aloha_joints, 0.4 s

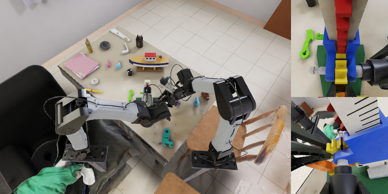R joints 22 106 58 -26 -64 -42, 256 -41 90, -24 87 -42, 88 1 -48, 36. L joints -71 98 62 -36 -45 -65, 227 18 103, 74 3 -67, 4 -100 0, 14. Camera -189 0 857, 53 3 -85, 5 -100 -1
[-1.236, 1.714, 1.079, -0.623, -0.785, -1.142, 0.15, 0.391, 1.851, 1.006, -0.461, -1.120, -0.726, 0.39]

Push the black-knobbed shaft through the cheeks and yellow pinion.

[-1.236, 1.711, 1.077, -0.612, -0.772, -1.133, 0.00, 0.418, 1.835, 0.987, -0.412, -1.102, -0.677, 0.00]
